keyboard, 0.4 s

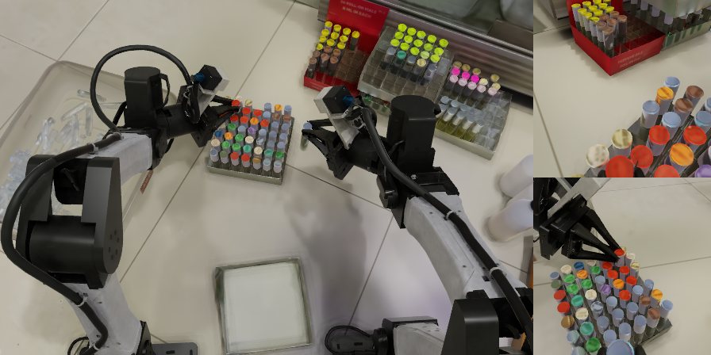R 77 672 376, -73 39 57, 62 1 79, 14. L -68 749 469, 79 38 48, 52 -1 -85, 14. Camera 845, 0 92 39, 100 0 0

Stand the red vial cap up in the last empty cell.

R> x5 L> a1 f1 z14
